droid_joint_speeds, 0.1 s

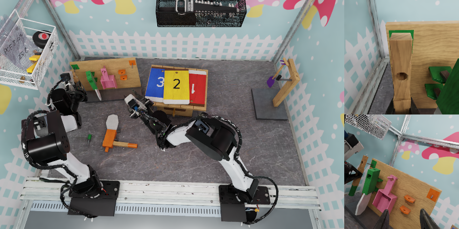R joints 59 127 67 75 15 -26, 342 170 213, 71 66 24, 57 -74 35, 37. L joints 22 96 35 49 14 3, 432 433 155, 97 13 -20, 13 -99 -1, 14. Camera -139 -19 922, 48 2 -87, 4 -100 0

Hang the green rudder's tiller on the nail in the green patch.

[0.00, 0.00, 0.00, 0.00, 0.00, 0.00, 0.62, -0.02, 0.07, 0.09, -0.02, -0.02, 0.00, 1.00]
